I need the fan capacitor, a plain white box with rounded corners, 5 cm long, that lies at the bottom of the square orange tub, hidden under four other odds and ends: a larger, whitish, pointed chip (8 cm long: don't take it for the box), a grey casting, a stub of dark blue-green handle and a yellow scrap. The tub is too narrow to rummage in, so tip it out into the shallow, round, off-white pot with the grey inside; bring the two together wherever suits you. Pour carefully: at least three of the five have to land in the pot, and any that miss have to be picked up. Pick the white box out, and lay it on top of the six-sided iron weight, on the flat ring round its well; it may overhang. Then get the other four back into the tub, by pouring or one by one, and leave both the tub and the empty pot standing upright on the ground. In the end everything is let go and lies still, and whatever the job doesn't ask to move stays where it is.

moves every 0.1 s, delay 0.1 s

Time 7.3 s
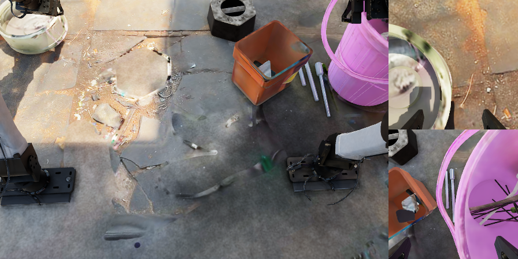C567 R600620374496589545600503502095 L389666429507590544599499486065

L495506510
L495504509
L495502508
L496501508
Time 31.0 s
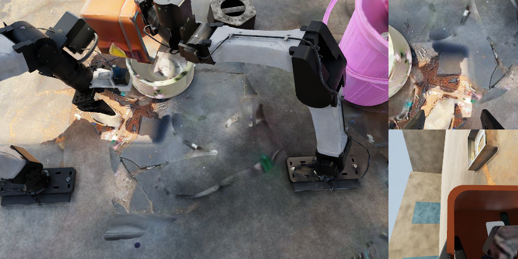C567 R465626400446508584512599498005 L450657337546588492488498401062

R497460493507499536496
R501467491507498535496
R503477490506497532496
R504484489505496530496
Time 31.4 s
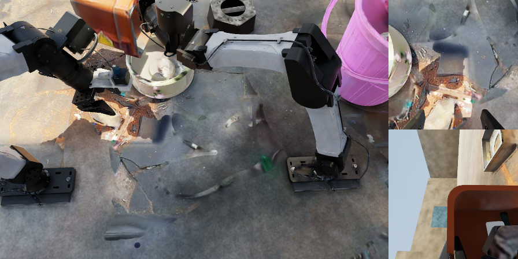C567 R466621400449495586496600504005 L450657337546588492488498401062

R505486488504495529496
R507485487505494529496
R509484486505493529496
R511483486506494529496
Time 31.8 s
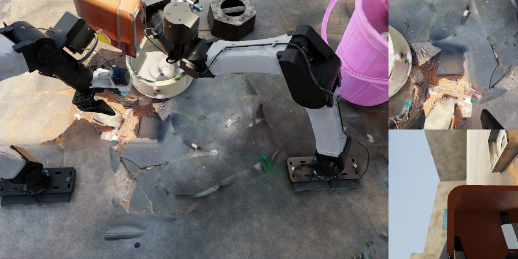C567 R470624399452488587486599506005 L450657337546588492488498401062

R512480486506493530496
R514477486507493532496
R515478485507493532496
R516480485508493531496
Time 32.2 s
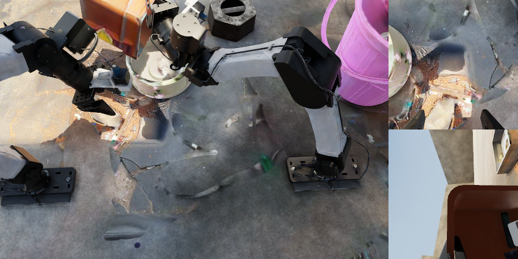C567 R474624398456480587476597510005 L450657337546588492488498401062

R517483485508492531496
R517486485508492530496
R516490485507492528496
R515492486506492526496
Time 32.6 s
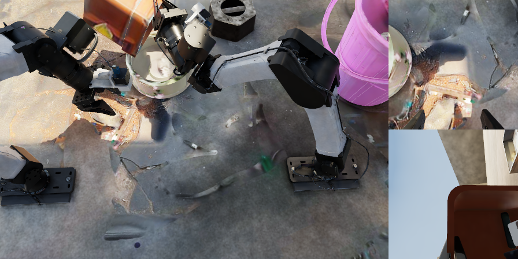C567 R479624396461471587464592514005 L450657337546588492488498401062

R512491488506491524496
R507492489505490520496
R503493490504490518496
R500496490503490515496
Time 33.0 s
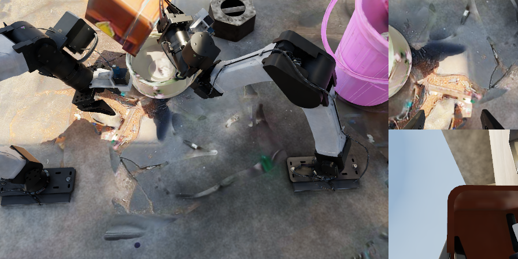C567 R481625396464467587458589516005 L450657337546588492488498401062

R499500491503490513496
R498504492502490511496
R498504492502490511496
R497502492502490510496
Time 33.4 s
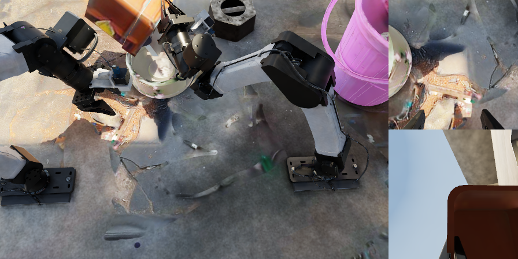C567 R482625396465465587455588517005 L450657337546588492488498401062

R496503492502490509496
R494507493501490507496
R492511494500490505496
R491513495500490503496
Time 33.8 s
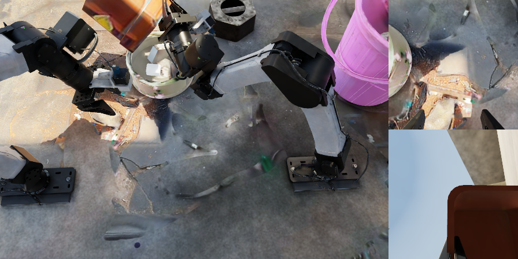C567 R483622395467461586449584519005 L450657337546588492488498401062

R491514496499490502496
R490514496499492500496
R490511497500493499496
R493505498500496499496
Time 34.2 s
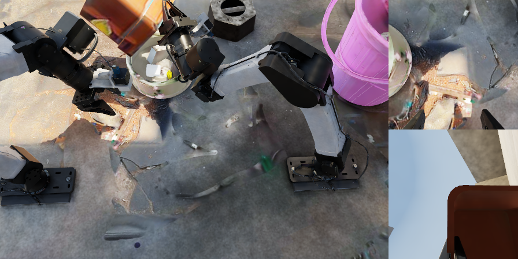C567 R482626394462461584446583514005 L450657337546588492488498401062

R497500499
R500497499
R502497501
R502497501
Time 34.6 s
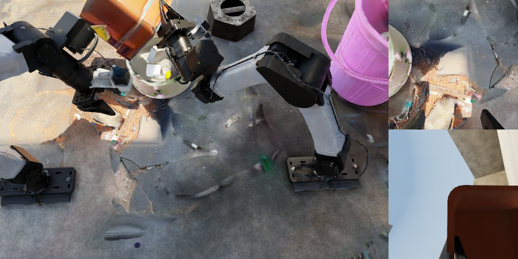C567 R480627393460461583446583513005 L450657337546588493488498401062

R502498501
R502498500
R502498501
R502498501
R502498501
R501498500
R495504503498500493496 L485496499502502499500
R488509505496500486496 L471492498504504498500
R488510505495500485496 L470491496504504498500
R487505504495498484496 L465492492502505498500
R489496502496497485496 L462497489499506499500
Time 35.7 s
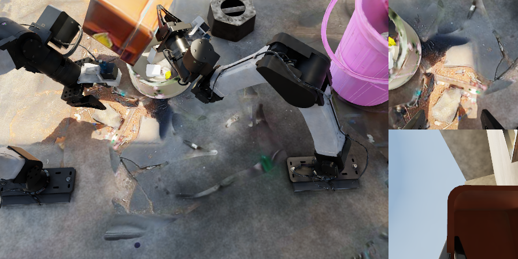C567 R478634395455472585459591508005 L443654340548588499488505401062

R490488501497496486496 L456500490497505500500
R493483499498495487496 L455500492496504500500
R496483499498494486496 L458499492495505499500
R499484499498494485496 L461497494494505498500
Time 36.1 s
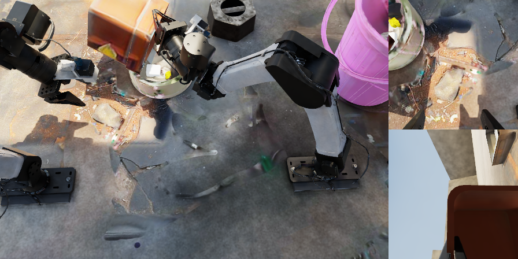C567 R475635394448484584473596501005 L428653342546589500492504400062

R506484498497494482496 L465496497494505498500
R512486496496493479496 L469496498494506497500
R520487491495492477496 L482497493495506497500
R526489488495491476496 L494497489496506496500
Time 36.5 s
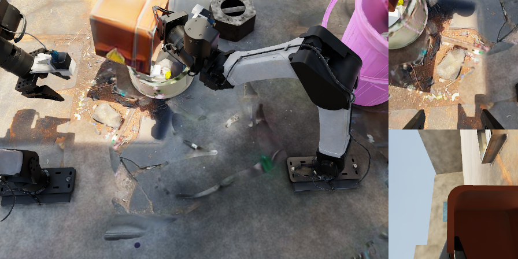C567 R479630393440500580493600495005 L415653346545589498492502400062

R531493484496490475496 L503497487497506496500
R534497482496489474496 L505496489497504496500
R537501478496489473496 L505496490497503496500
R538503476496489473496 L505497491497502496500
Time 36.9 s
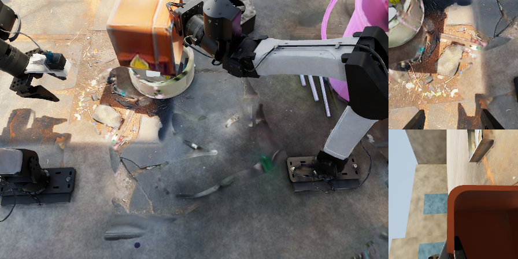C567 R489625389435514575512599493005 L415653345546589496489502401062

R528506481497491479496 L504497493497501497500
R528509479497491479496 L503498495498501498500
R530512477497491478496 L502499497
R530513477497492478496
